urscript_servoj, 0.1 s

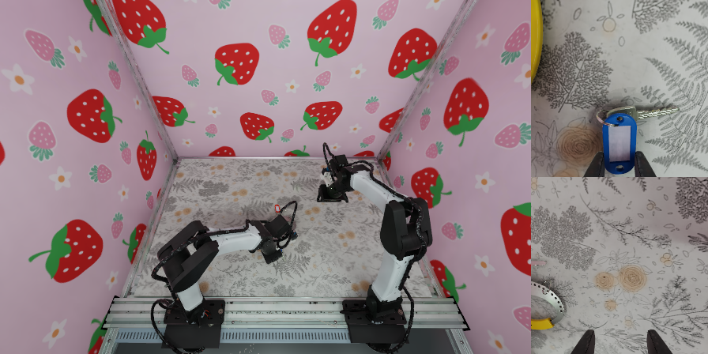R joints 12 110 86 -52 -12 7, 402 -184 103, 19 25 -95, 13 -96 -23, 38. L joints -52 99 55 -31 2 13, 201 33 27, 11 -22 -97, -91 -42 -1, 21. Camera -112 61 888, 63 0 -77, 0 -100 0
servoj([0.2172, 1.9165, 1.5085, -0.9087, -0.2097, 0.1212]) # right
rq_move(149) # right
servoj([-0.9141, 1.7304, 0.9529, -0.5448, 0.0408, 0.2239]) # left
rq_move(196) # left

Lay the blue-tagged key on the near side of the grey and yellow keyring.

rq_move(148) # right
servoj([-0.9125, 1.7676, 0.9487, -0.5155, 0.0515, 0.2367]) # left
rq_move(255) # left
